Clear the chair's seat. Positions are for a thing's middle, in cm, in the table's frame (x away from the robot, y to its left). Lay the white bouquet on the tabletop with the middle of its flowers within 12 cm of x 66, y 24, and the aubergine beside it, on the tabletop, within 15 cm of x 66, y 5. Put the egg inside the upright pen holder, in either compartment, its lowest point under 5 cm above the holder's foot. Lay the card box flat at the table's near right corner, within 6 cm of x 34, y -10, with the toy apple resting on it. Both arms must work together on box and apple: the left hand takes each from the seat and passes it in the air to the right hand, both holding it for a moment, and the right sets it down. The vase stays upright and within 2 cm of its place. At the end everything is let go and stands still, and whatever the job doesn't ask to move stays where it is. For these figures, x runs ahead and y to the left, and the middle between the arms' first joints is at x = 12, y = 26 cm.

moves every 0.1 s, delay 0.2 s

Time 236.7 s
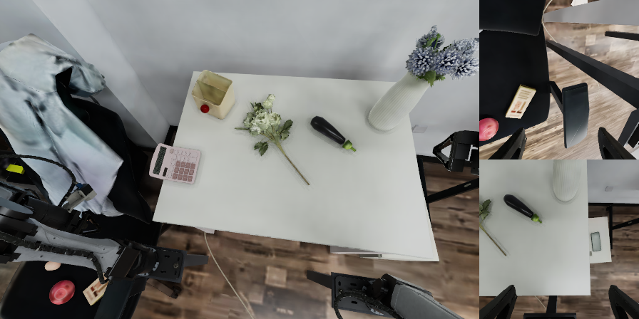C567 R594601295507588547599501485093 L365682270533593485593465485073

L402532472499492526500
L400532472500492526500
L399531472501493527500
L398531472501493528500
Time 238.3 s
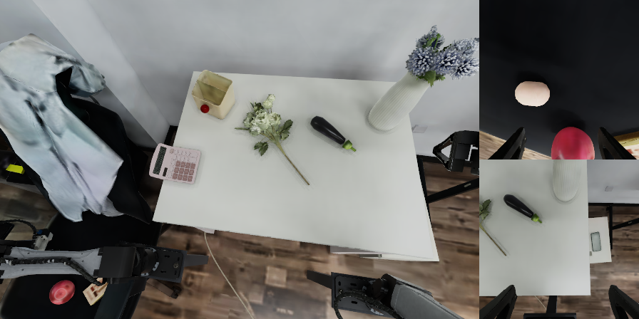C567 R594601295507588547599501485093 L298733247486599496597514518073

L469482492499501511500
L470482492499501511500
L472483492499501510500
L480487495499501507500
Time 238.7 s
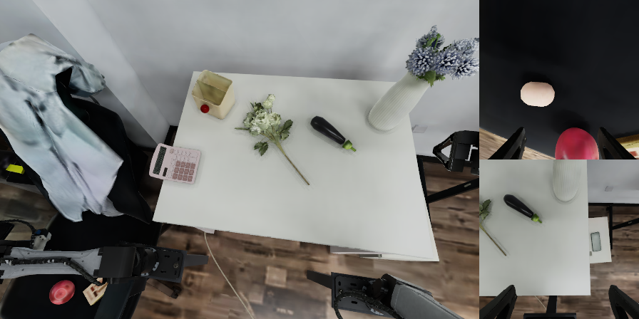C567 R594601295507588547599501485093 L295732246482598496597518517073

L488490498499501504500
L494493500
L497494500
L498495500
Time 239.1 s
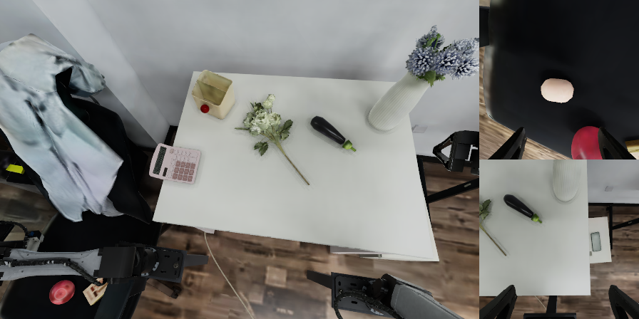C567 R594601295507588547599501485093 L290730245477597496596523516073

L498495500
L498495500
L498495500
L498495499
L498495499
L498495499
L499496500
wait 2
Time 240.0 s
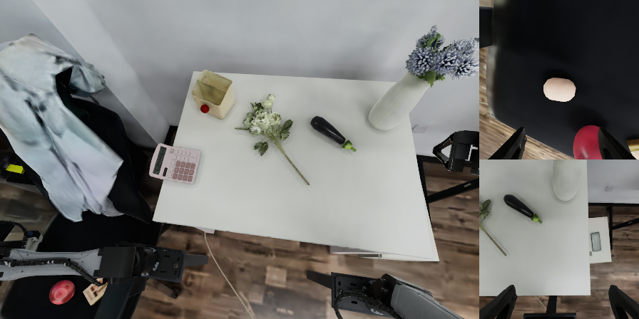C567 R594601295507588547599501485093 L290729245476597495596524516073

L502502500
L502502500
L501502500
hold
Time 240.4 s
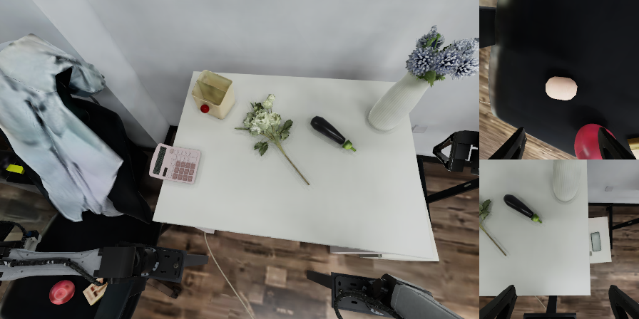C567 R594601295507588547599501485093 L290729245476597495596524516073

hold
L499506500
L497510499
L495522499
L496537499
L502557499500500496500
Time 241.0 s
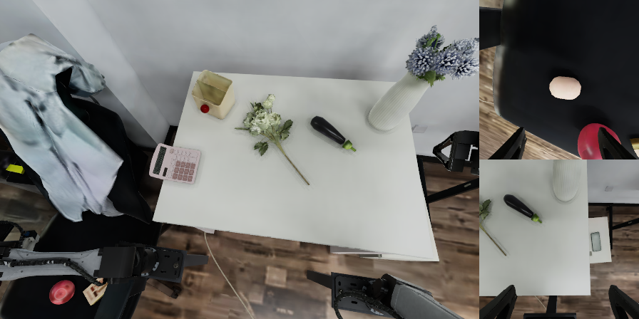C567 R594601295507588547599501485093 L286726245473596495595528516073

L510570498500500493500
L514568499500500493500
L512558498500500494500
L511544498500500495495
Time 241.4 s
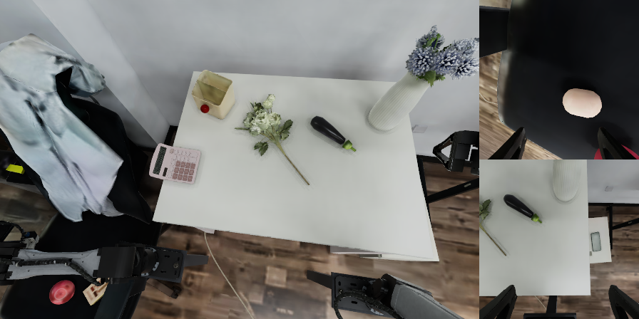C567 R594601295507588547599501485093 L281739245472596495594528516073

L509535498500500496495
L513530498500500496494
L518530498500500494494
L521529498500500494494
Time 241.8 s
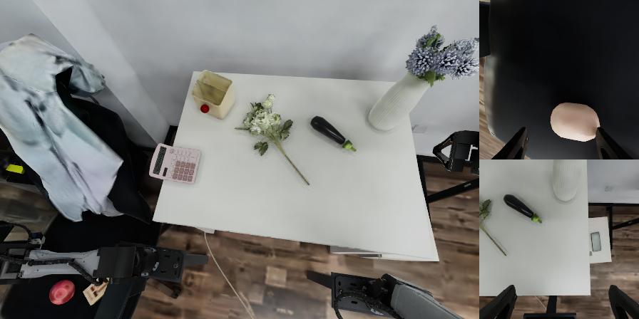C567 R594601295507588547599501485093 L278744244471596495594530516068

L520528498500500494494
L520527498500500494494
L520527498500500494494
L519525499500500495494
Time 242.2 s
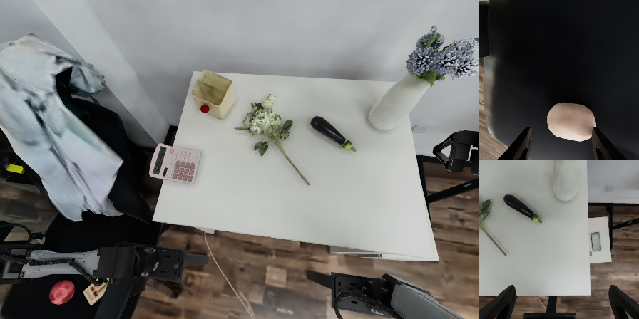C567 R594601295507588547599501485093 L279744244472596495594529516059

L519525499500500495494
L518525498500500495494
L517523498500500496494
L512512499500500497494
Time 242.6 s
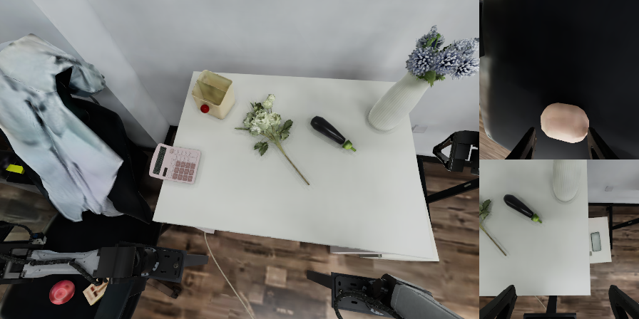C567 R594601295507588547599501485093 L280748244473596495595528516050

L514511500501499495494
L514511500501499495495
L514511500500500495495
L514511500500500495507
